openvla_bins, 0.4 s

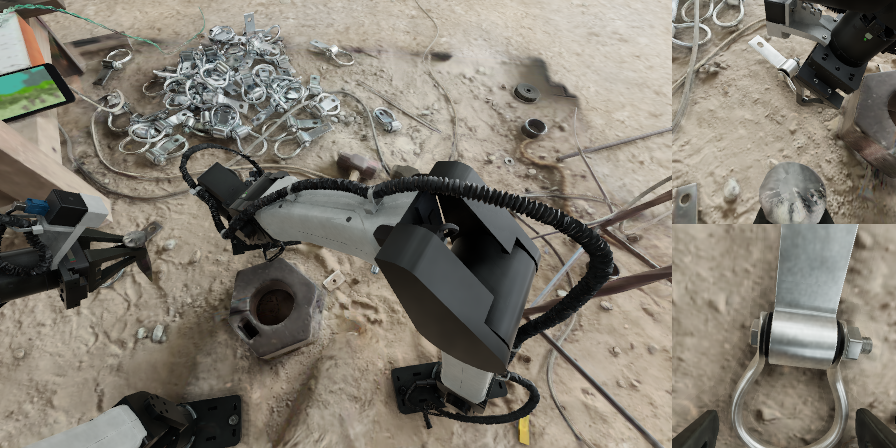R -145 24 577, -19 15 97, 97 -15 21, 79. L -306 37 413, 58 -19 79, 66 68 -32, 19. Camera 570, 6 -46 -89

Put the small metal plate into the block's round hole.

141 117 95 122 133 139 215 128 128 128 128 128 128 11
